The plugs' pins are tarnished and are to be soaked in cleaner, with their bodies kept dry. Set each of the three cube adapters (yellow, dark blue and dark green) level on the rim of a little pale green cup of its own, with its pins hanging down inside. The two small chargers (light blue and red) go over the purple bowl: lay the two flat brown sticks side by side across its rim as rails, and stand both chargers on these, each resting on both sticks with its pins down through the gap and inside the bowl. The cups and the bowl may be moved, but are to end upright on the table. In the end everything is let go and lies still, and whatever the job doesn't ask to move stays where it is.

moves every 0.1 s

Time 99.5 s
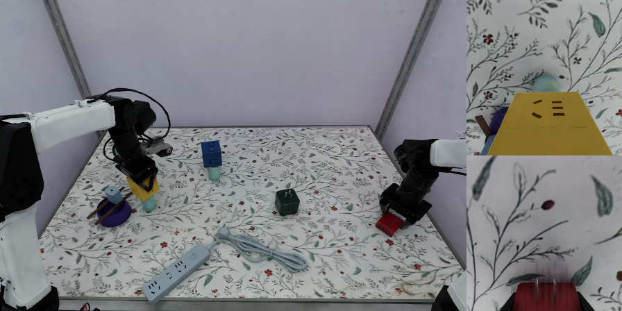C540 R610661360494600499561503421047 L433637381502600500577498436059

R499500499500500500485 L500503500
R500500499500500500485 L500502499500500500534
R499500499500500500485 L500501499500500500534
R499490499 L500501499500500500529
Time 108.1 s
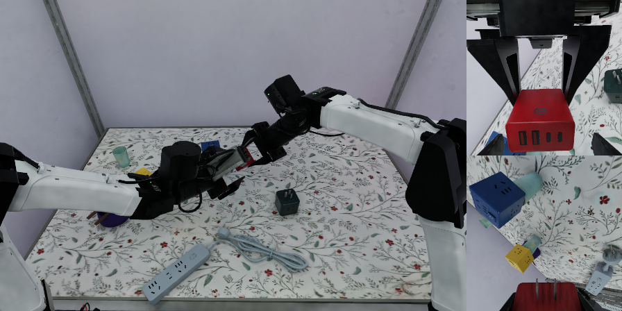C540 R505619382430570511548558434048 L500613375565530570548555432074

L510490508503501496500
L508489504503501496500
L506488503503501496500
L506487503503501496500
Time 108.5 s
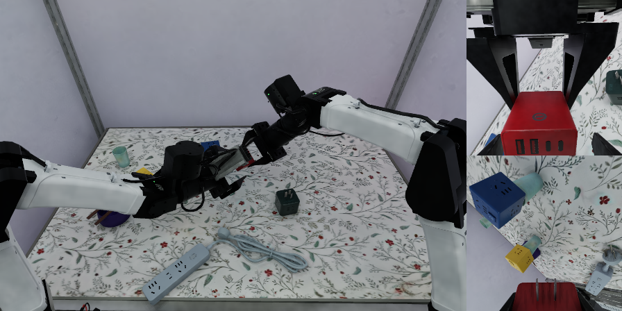C540 R505619382430570511548558434048 L500614376565530570548555432074

L506487502503501496500
L506487503503501496500
L505489502503501497500
L503494501502501498500
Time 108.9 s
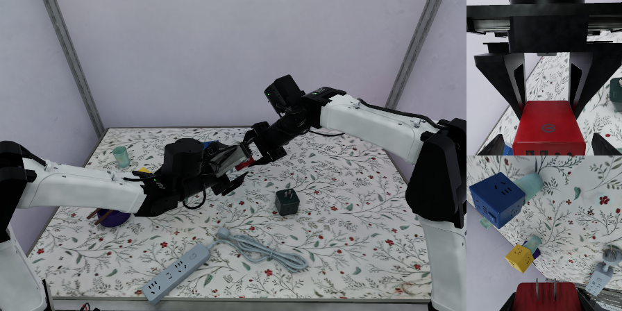C540 R505619382430571511548558434048 L501611377566527570549556433074

L502498500500501499460
L501501499500501500460
L501502499499501500471
L500501500500500500485
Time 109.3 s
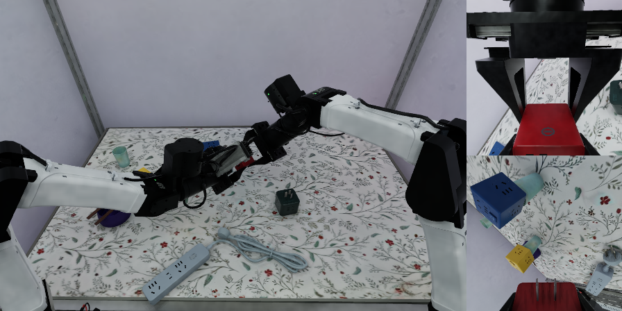C540 R505618382430570512548558434048 L502610377567526570549556433048

L500501500500500500485
L500501500500500500485
R501500499499500500517
R501500499499500500517
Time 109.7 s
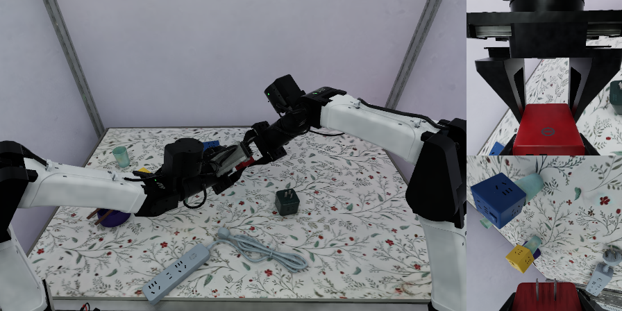C540 R505618382430571512548558434055 L502611377567526570549556433048

R501500499499500500516
hold
hold
R500500500
R506493499
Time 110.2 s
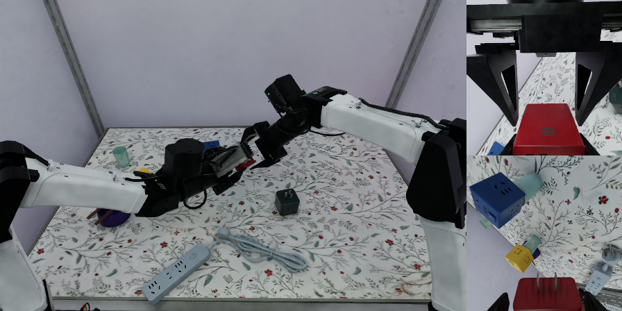C540 R505618382430571511548558434064 L502611377567526570549556433048

R511487497
R520476495500499500500 L496497496
R529467496501499500500 L492496492
R528469498 L491496491
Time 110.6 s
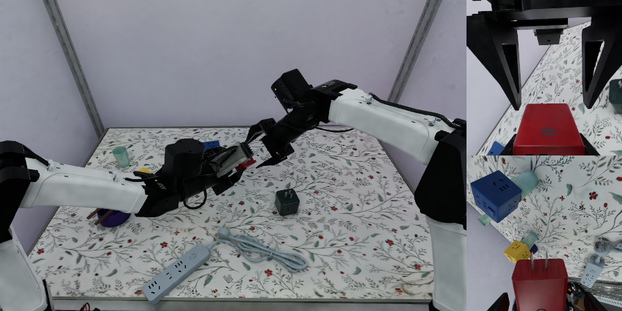C540 R510613380431571510549557434064 L502612377566527570549556433048

R527476500504496496530 L480491485499500501490
R525487498506493492530 L472484480499499501490
R521503497507488486520 L462480481497497503490
R522517499508486482500 L456480486495496505490
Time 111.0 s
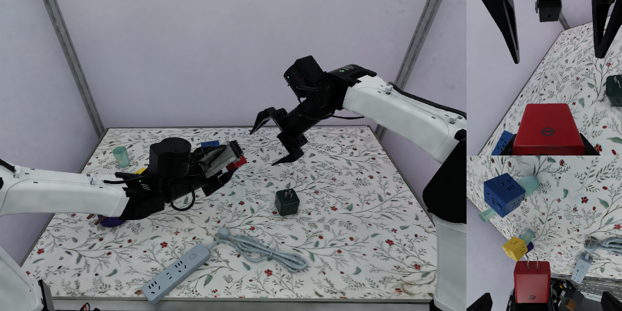C540 R517608378434574509556557441092 L495605372566526570549556433048

R521525502509484479500 L452488495491493508490
R520533504509482477500 L449499500488492511490
R519540505508481476500 L450508501485492513490
R519544504506480475500 L452507500484492513490
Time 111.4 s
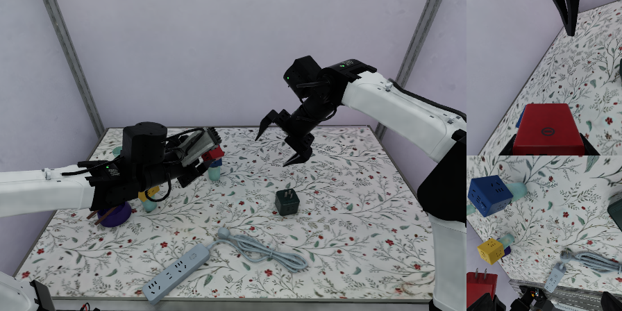C540 R522611378446584507574552457092 L481601374558535573551555434048

R519543503505479475500 L453501499484492511490
R519538503505478476500 L453497497484492510490
R519535501504477476500 L452499495484492509490
R519534499503476476500 L451503494483492509490
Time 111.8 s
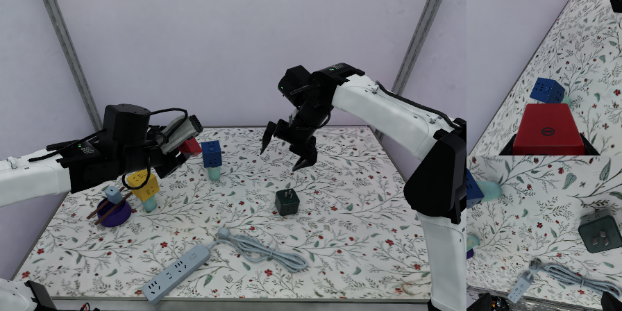C540 R527618378461592503589539476092 L468599377548548574552552432048

R520533498502476476500 L450507492481491509490
R521533498501476477500 L450509490480491508490
R522533497500475477500 L451509488480490508490
R522533498499475477500 L451510485480490507490
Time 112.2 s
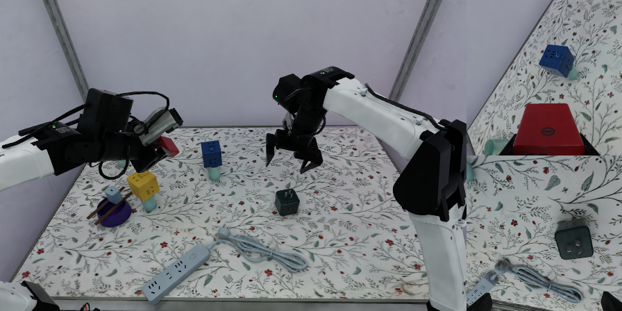C540 R532623377477597499597523497092 L454599378536562570555546431048

R520538498499475478500 L451510483479489506490
R519543499498476479500 L451511482478489506490
R515548499497482483500 L451512480477488505490
R513554500497488486500 L452514479477488505490
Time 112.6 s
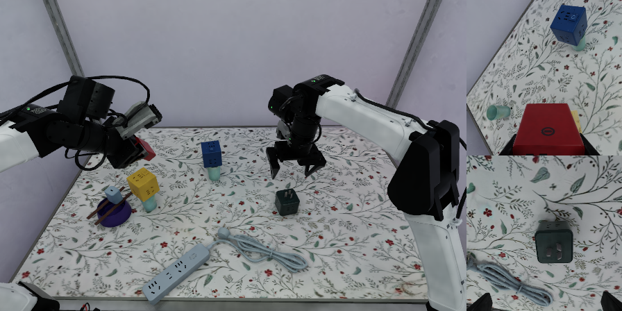C540 R536630375491600496598509517093 L439600378525573564562538432048

R508551502497494490500 L454519477475488504490
R504544505499497493500 L455523476473487503490
R500529508501498496500 L456527476471486502490
R500523507501499496500 L457528475471486501490
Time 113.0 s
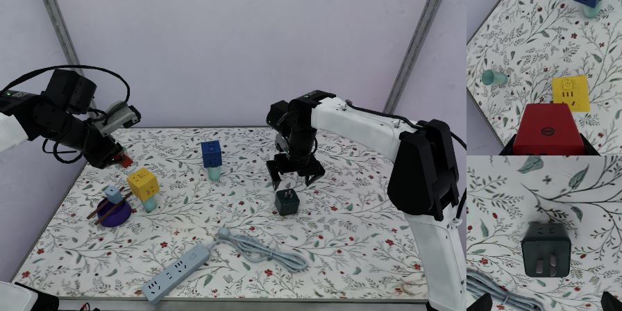C540 R538638375495600494598506521093 L425603376515584552571527435048

R501518505500499496500 L460530475470485500490
R502517504500499496500 L462531475470485499490
R503517502499499495500 L466534477471485498490
R503517502499499495500 L469537478473486497490
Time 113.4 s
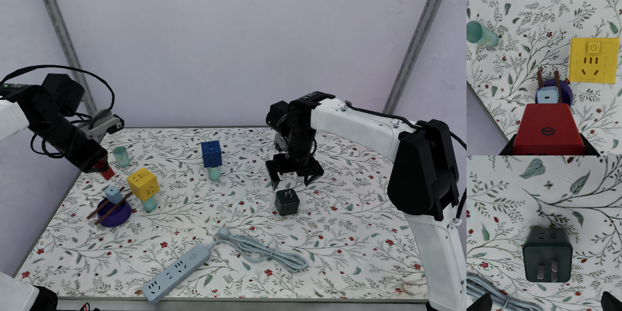C540 R537639376495600495598506521093 L412612375508594533581514443048

R503515501499500495500 L476539479476488496490
R502514501498500496500 L484537481480491496490
R502509500 L491534481483493496490
R501504500 L497534480486496497490
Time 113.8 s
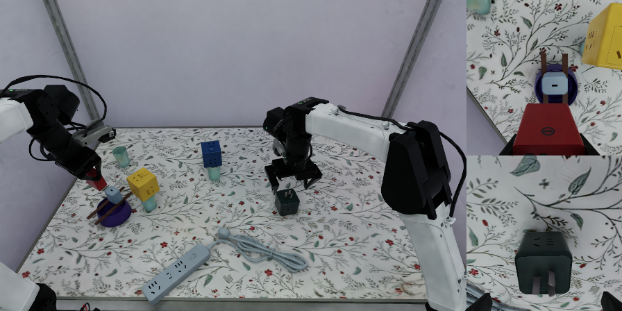C540 R538643376499600493598502522093 L405620374507597522586505449048

L500530482489497498490
R500496500 L501527485491498498490
R500496500 L501522487492498498490
R500496500 L501520488493498498490
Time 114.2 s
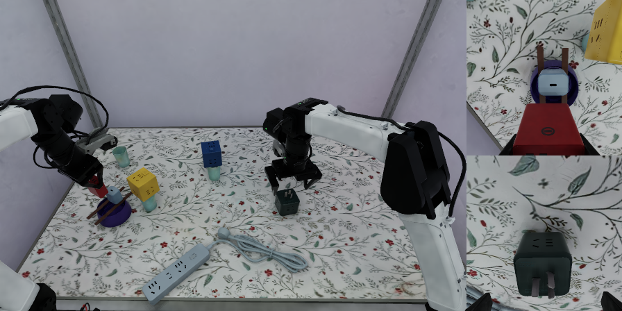C540 R538644376499600493598502522093 L405625373508598520586503450048

R500496500 L501520487493498498490
R500496500 L501521486492498498490
R500496500 L502520486492498499490
R500496500 L502518486493498499490
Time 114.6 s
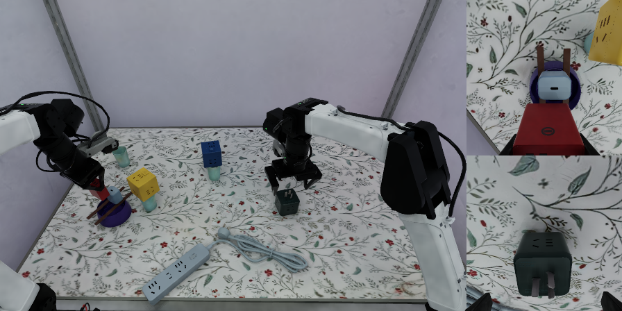C540 R538644376499600493598502522093 L405628373508598520587503450048

R499496500 L502516486493499499490
R499497501 L502514485492499499490
R499497500 L502511485492499499490
R499498500 L502510485492499499490
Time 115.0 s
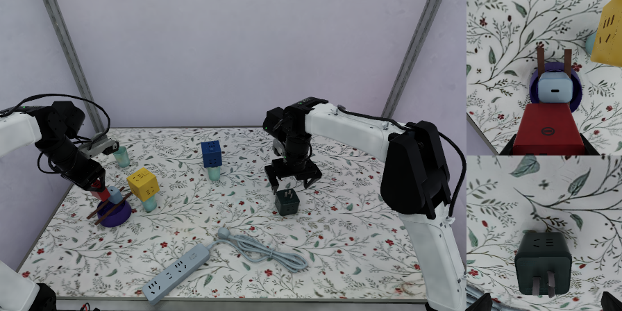C540 R538643376499600494598502522093 L405629373508598520587503450048

L502510485492499499490
L502510485492499499490
L502510485492499499490
L501509486493499499490
L501505489495500499490
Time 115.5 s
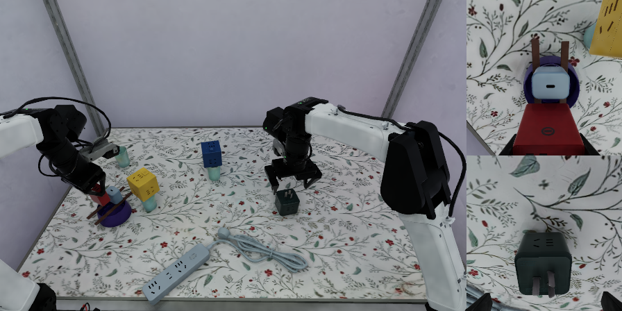C540 R538643376499600494598502522093 L405632371508599515587500451048

L501502493
L501500497
hold
hold
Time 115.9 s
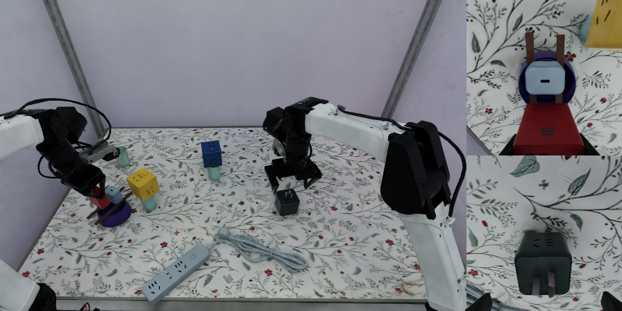C540 R538643376499600494598502522093 L405632369509599513587498451048

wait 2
R500504500 L500501501
R499509499500499501500 L501504502500499501490
R499518499 L500505502
R498527499 L500506504
R498531501 L499505505
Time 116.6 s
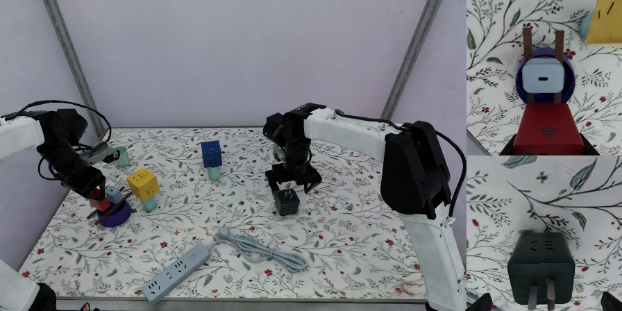C540 R539648375500600491598502522093 L405634368509599511588498452048

R496531504502499502500 L499504506
R495527505503499502500 L499502506
R495523505503499502500 L499502506
R496516504 L499501506
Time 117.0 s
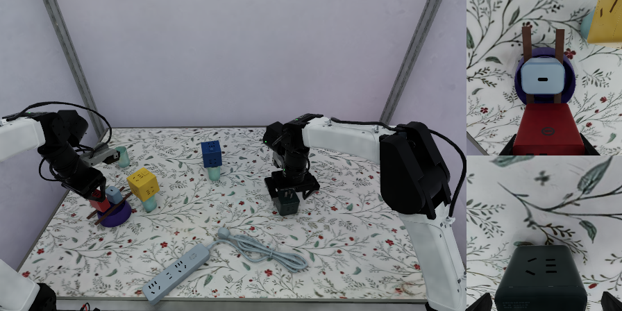C540 R538654375499600493598503522093 L405634369509599511588497452048

R497512503 L499501506
R497509502 L499505506
R498508501 L499509504
R499508500 L499512503
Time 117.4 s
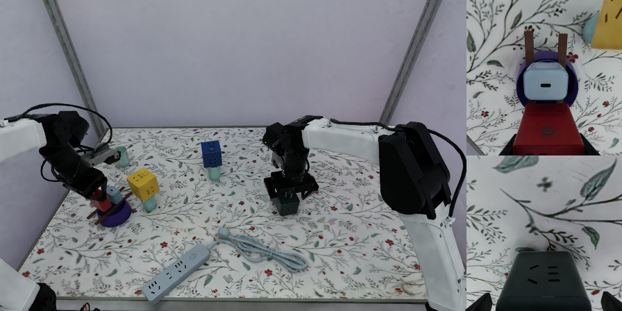C540 R538655376498600494598503522093 L405636369509599512588498452048

R499508499 L499513502
R499507499 L499508503
R500505499 L499504503
R500504500500499499460 L499501502
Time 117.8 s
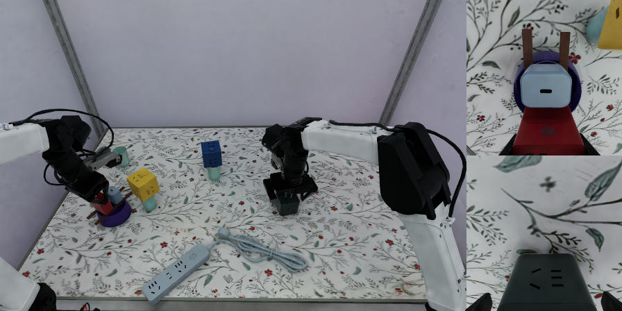C540 R537656376498600494597503522087 L405638370509599512588498453048

R501504500499500499460
R501503500499500499461
R501503500499500499484
R501503500499500499484
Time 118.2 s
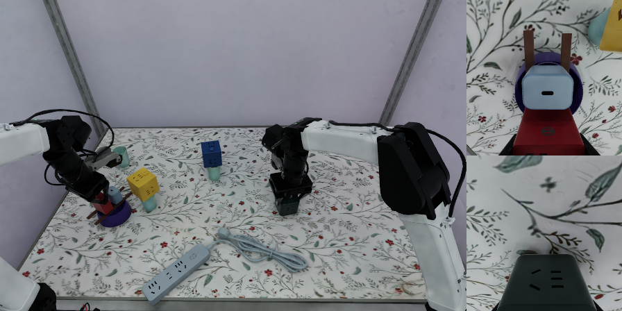C540 R537656376498600494597503522058 L405639370508599513588499452048

R501502500499500499484
R501493500 L500502500
R501483500 L500503500
R498468501502499501490 L500503500
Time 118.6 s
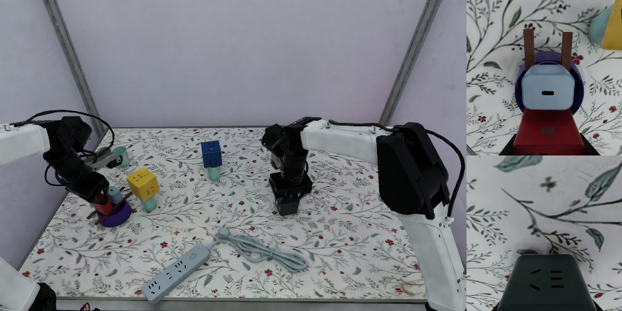C540 R537655376498600494597503522058 L405639370508599513588499452048

R495455502506498503490 L500502500
R489455504512496508490 L500501501501500500527
R483455505518494511490 L500501501501500500527
R478457508523492515490 L500500501501500500524
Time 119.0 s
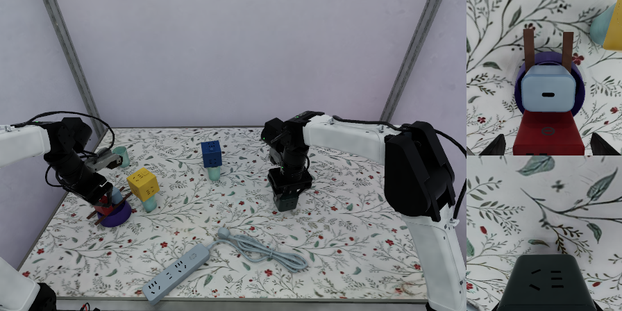C540 R535649375495600498596505526058 L405640370508599513588499452073

R473461513527492518490
R468468519529492519490 L500499500
R466472524530492520490 L500498499
R462470527531493521490 L500488498
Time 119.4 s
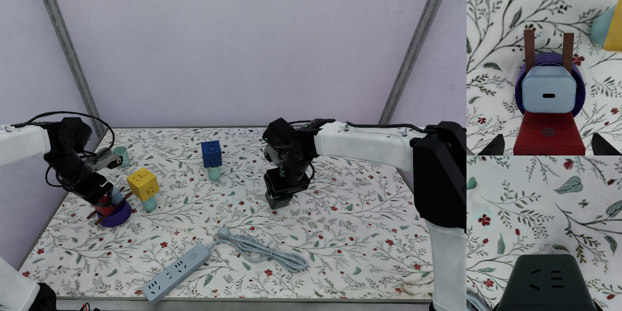C540 R529647375482597515593511536058 L405640370508599513588499452074

R460465529533493522490 L499479497
R459458530533494522490 L500464497500500498500
R460452529533494522490 L501450499501499497500
R465451527529495520490 L502449499502499497500
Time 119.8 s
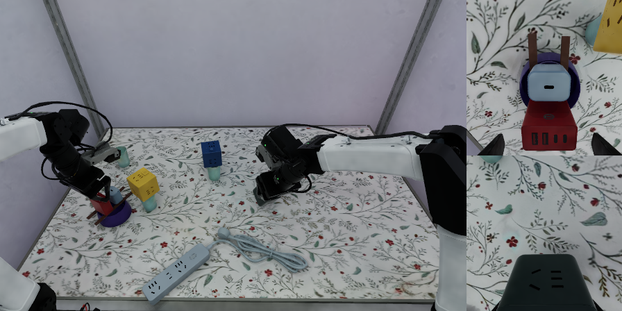C540 R521647378468589531588515545058 L405632371508599514588500452074

R465448526530496521490 L511453501501497491520
R463445525531495523490 L520460502500494484520
R461441523532495524490 L530466509499491478513
R458435521534495526490 L536473514499490473500
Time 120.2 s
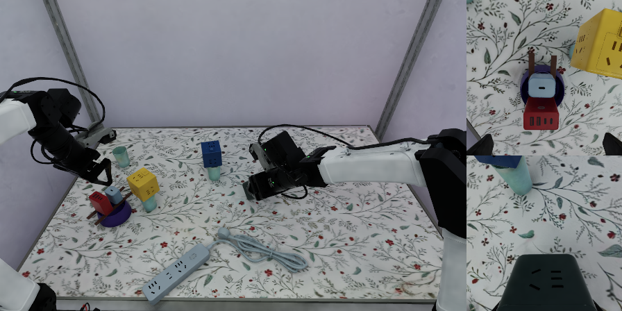C540 R513644381456578544583517553058 L409621374517597519590492457093

R467437520529497522490 L529485510497492478500
R468432518529497524490 L530489512496492477500
R468428517530497525490 L533486516497492475500
R467425515532497527490 L537482522498491472500
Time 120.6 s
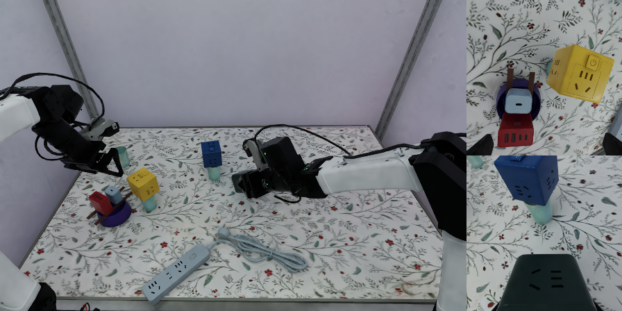C540 R505639384445564554578517560058 L415620376533593517590474466093

R473431512528498523490 L530483519499493477500
R472429511528497524490 L531482520499493476500
R473431510528498524490 L533480521499494474500
R473433509529498525490 L537478525499494470500
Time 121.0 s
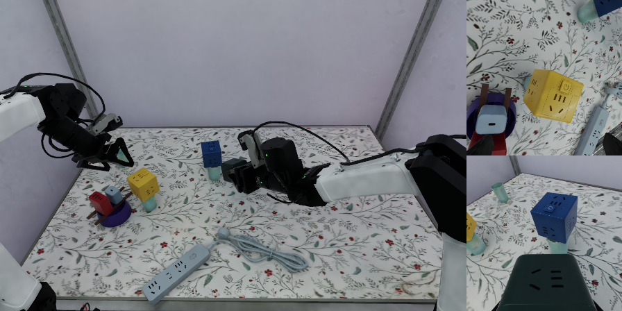C540 R497628385434544561573517566058 L422618380549585518586456474093

R472439507528498525490 L539477525498494468500
R473445506526498524490 L540475525497495467500
R473447508525499523490 L539472523496496466500
R473444510525499524490 L538471522495497466500
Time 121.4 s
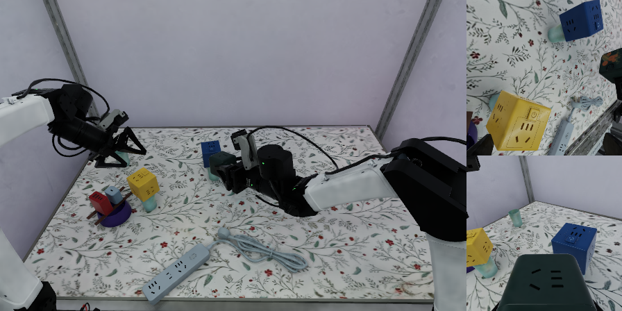C540 R489625386428526564569514571058 L431617386568571517574434484093

R471442516523500522490 L536470520494499466500
R469437521521500521490 L534469518494500466500
R475437521517501518490 L532469516493502466500
R482441518514501516490 L530469514492503466500
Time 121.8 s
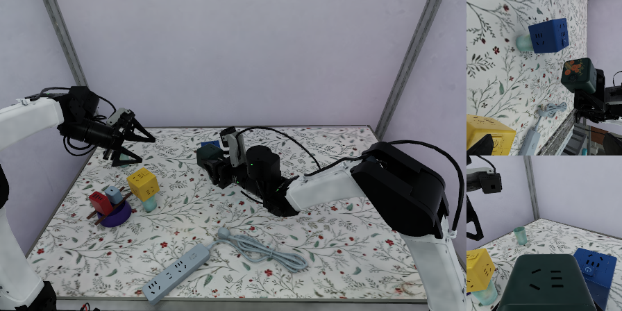C540 R480621391425513565566513574058 L439614390584553515554416494093

R491450511511501513490 L528472511491504467500
R496458507510501511490 L526474510491506467500
R499463504509501510490 L524477507492506471500
R499464504508501510490 L522482503492507474500
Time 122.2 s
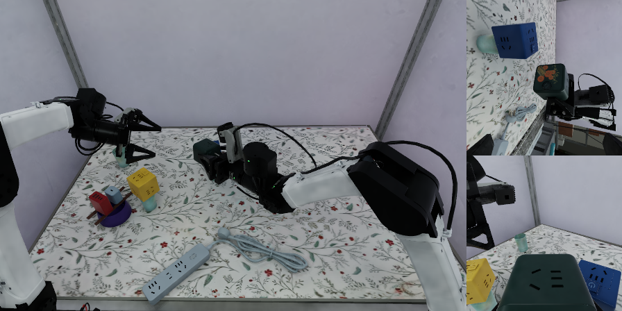C540 R479619393425510565566512574058 L446611393594532510532405502093

R500462504508501510490 L521488500493507479500
R500461504508501511490 L519489500495507482500
R500463503508501510490 L518490500497506486500
R500469501507501509490 L517491500498505489500
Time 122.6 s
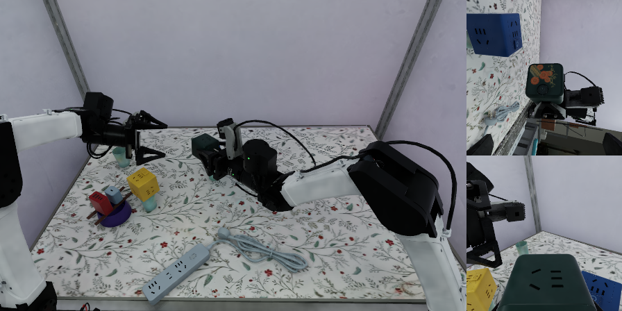C540 R478614393425504566566513574058 L452611393598521506520402507093

R501478500505501506490 L517492500500505491500
R502486500503501504490 L516491499501504492500
R501493500 L512490499502504493500
R501496499 L510491499502503494500
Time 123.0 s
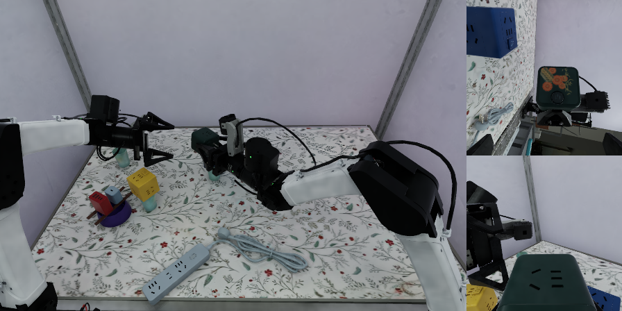C540 R478610394426498567566513574058 L456612393598517505517402510093

R500498499 L509489499503503495500
L509490498503503496500
L508491497503504497500
L508492498503503497500
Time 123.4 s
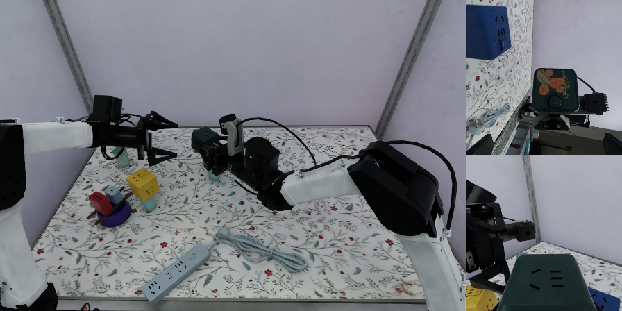C540 R478610394426498567566513574058 L459611393599515504515402510093

L508493498503503497500
L506493499503502498500
L504495499503502498500
L502495499502502498500
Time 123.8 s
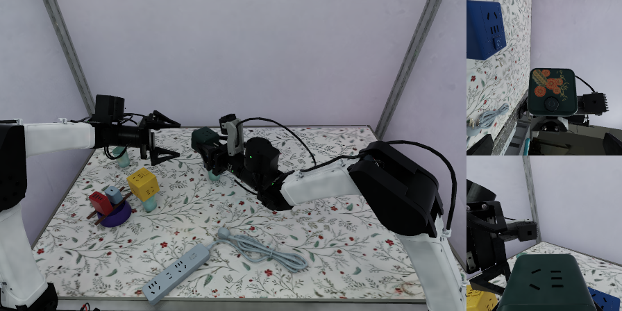C540 R478610394426498567566513574058 L461611393599515503514401509093

L500496500503501498500
L500496500502501499500
L500497499502501499500
L500496499
